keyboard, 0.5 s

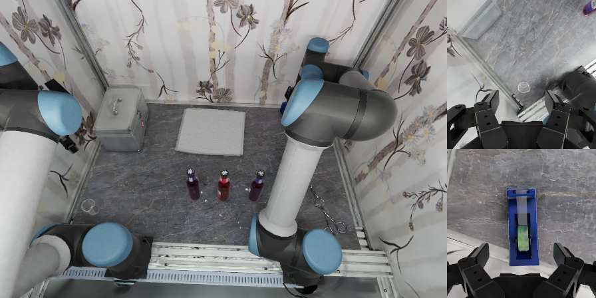R 367 809 815, 0 100 0, -94 0 -33, 85. L -438 569 394, 0 100 0, 75 0 -66, 61. Camera 935, 2 83 55, 100 -2 0

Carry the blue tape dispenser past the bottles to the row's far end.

R> a2 f67 s1 q2 L> x1
